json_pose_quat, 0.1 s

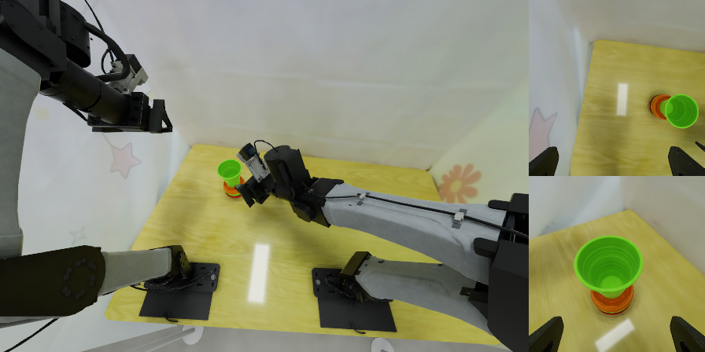R 250 56 138, 52 68 -51, 80 -60 1, 92. L 269 271 308, 48 -1 -88, -1 -100 0, 92. Camera -45 -15 575, 57 5 -82, 5 -100 -3
{"right": {"position": [0.250, 0.056, 0.138], "rotation": [0.217, -0.779, -0.388, -0.443], "gripper": 0.092}, "left": {"position": [0.269, 0.271, 0.308], "rotation": [0.002, 0.969, -0.006, 0.248], "gripper": 0.092}}

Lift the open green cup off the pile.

{"right": {"position": [0.245, 0.060, 0.137], "rotation": [0.224, -0.773, -0.397, -0.442]}}
